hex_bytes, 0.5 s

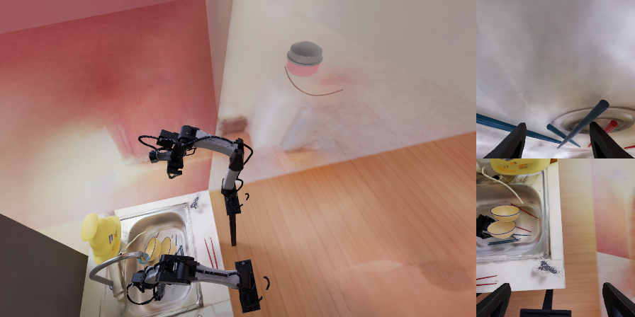R -322 869 608, -46 88 -9, -19 0 98, 93. L -362 1315 242, 12 93 36, -97 4 24, 66. Camera 1334, 0 79 61, 100 0 0

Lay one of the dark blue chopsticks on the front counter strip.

80080080080080080000080B7FB8178017FA7FB4D7
